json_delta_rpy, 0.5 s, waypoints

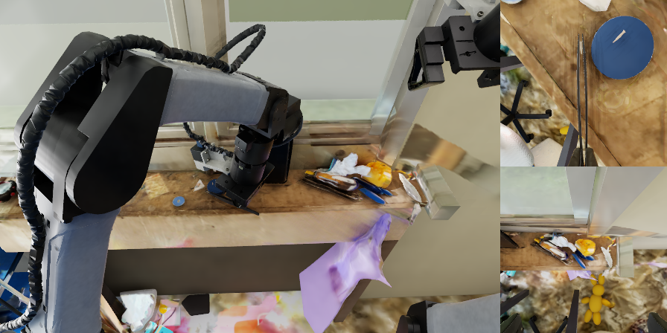R 281 -275 306, 48 -2 -88, 1 -100 2, 93. L 292 13 34, 4 17 -98, 83 -56 -6, 5. Camera -82 3 539, 68 -2 -73, -3 -100 0

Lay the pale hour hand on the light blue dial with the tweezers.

{"right": {"position": {"x": -0.1, "y": 0.2, "z": 0.1}}, "left": {"position": {"x": -2.6, "y": 52.6, "z": 7.1}, "rotation": {"roll": 3.8, "pitch": -5.4, "yaw": 10.1}, "grip": 0.03}}
